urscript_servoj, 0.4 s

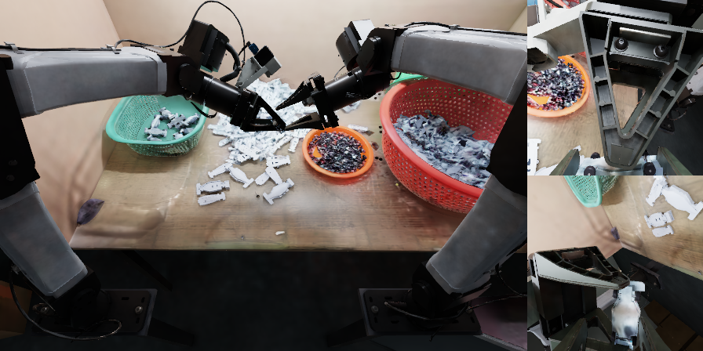R joints 17 102 84 -53 -63 49, 314 -57 216, -12 89 -43, -42 -44 -79, 42. L joints -31 105 82 -26 58 10, 308 -39 208, -13 -91 -40, -85 -10 51, 62. Camera -84 -11 549, 60 0 -80, 0 -100 0
servoj([0.3016, 1.7759, 1.4632, -0.9284, -1.0946, 0.8586]) # right
rq_move(138) # right
servoj([-0.5394, 1.8365, 1.4252, -0.4504, 1.0062, 0.1811]) # left
rq_move(83) # left

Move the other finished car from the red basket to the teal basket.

servoj([0.1610, 1.8038, 1.5719, -1.1532, -1.0809, 0.6678]) # right
rq_move(16) # right
servoj([-0.4036, 1.8626, 1.5726, -0.6764, 0.8649, 0.2428]) # left
rq_move(103) # left
